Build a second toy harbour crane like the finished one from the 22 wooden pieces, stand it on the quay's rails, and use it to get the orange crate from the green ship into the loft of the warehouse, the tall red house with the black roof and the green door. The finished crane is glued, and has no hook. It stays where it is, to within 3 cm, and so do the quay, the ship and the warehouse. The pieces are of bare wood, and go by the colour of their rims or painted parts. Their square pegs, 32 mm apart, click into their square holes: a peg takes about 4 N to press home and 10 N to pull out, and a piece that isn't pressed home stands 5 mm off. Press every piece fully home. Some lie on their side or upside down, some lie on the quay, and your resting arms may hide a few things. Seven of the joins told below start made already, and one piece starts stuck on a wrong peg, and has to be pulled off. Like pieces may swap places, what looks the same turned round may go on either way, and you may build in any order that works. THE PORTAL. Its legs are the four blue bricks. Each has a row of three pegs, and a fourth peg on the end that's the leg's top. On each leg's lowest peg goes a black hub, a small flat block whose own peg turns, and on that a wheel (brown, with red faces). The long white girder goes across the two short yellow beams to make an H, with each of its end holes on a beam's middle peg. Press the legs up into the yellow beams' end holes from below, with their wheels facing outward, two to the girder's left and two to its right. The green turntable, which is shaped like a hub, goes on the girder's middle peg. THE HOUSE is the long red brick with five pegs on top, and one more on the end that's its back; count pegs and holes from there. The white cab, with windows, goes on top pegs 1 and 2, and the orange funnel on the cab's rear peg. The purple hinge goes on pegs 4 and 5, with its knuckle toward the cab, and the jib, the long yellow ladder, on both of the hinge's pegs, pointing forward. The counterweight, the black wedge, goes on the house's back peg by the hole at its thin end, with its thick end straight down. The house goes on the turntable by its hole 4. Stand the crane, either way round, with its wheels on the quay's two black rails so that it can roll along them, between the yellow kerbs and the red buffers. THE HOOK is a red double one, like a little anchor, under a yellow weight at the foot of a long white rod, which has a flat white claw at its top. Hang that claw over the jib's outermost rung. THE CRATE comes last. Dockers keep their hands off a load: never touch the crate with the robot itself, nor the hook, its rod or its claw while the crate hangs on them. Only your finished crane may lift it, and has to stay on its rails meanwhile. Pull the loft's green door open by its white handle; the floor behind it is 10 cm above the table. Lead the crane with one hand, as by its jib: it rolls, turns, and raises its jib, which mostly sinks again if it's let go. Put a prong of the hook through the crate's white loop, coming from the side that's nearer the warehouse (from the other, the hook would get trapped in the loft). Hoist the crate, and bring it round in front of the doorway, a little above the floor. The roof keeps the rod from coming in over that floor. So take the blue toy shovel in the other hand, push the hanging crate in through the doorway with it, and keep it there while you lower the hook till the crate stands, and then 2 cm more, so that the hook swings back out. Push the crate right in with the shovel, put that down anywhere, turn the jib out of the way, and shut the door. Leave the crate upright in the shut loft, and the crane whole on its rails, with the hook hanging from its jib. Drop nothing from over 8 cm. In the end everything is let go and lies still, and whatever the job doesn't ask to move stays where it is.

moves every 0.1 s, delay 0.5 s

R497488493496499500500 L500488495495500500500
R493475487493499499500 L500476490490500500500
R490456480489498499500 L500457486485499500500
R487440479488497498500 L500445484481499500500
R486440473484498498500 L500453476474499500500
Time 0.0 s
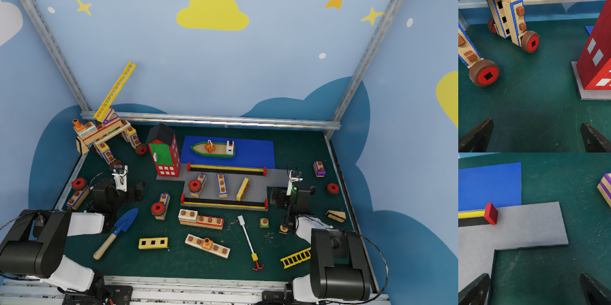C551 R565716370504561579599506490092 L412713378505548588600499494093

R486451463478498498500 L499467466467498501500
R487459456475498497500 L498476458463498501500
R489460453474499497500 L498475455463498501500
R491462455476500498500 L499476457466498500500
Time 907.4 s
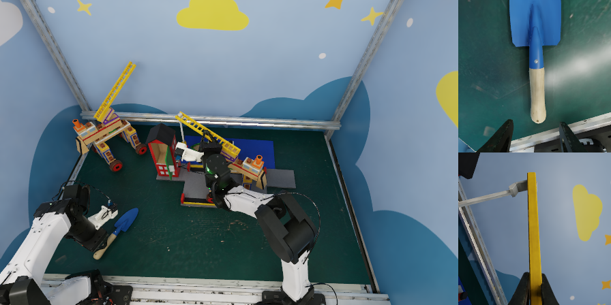C551 R486659396477485596524403490010 L400713319502600504589500454049

R478490478507482510500
R488494485505490506500
R497497492503497503500
R501499496502501501500
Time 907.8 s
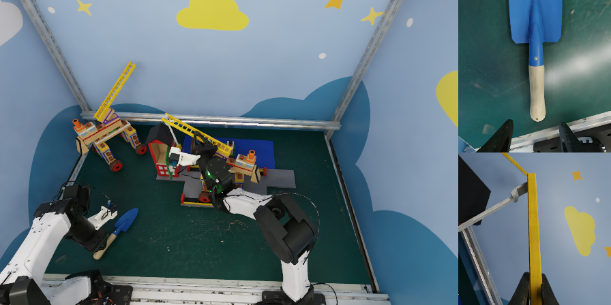C551 R478655392460477589536407492010 L400713318501600503589500455049

R502500498502503500500
R504501500502505500500
R505501501502506499500
R507502503501507498500
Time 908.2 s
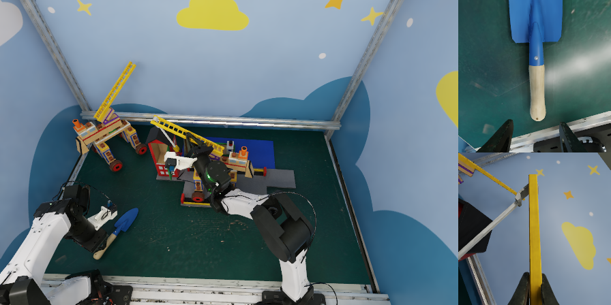C551 R472653388450470581543410493010 L400713318501600503589500455049

R508503504501509498500
R510504506501510497500
R511504508500510497500
R512505509500511497500
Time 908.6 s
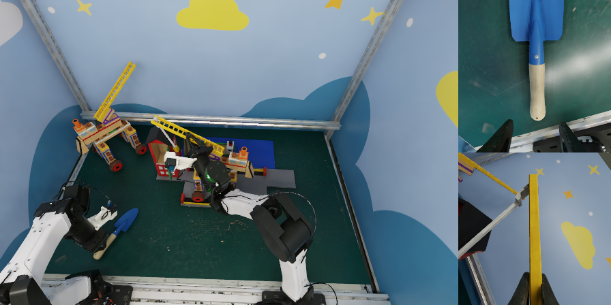C551 R472653388451470582543410492010 L400713318501600502590500456049

R511506509499511496500
R511506509499511496500
R511506509499510496500
R511507509499510496500
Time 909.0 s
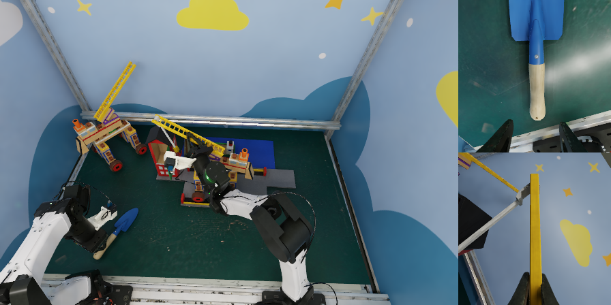C551 R473653388454470584541409490010 L400713318501600502590500456049

R511507509499510495500
R511507509499511495500
R512507509499511495500
R512507509499510495500
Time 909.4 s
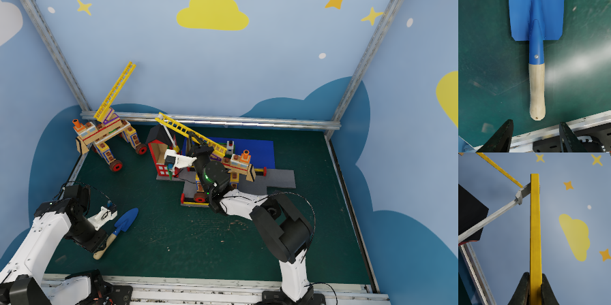C551 R475653390460472587539409488010 L400713318501600502590500456049

R512507509499510495500
R512507509499510495500
R512507509498510496500
R513507510498510496500
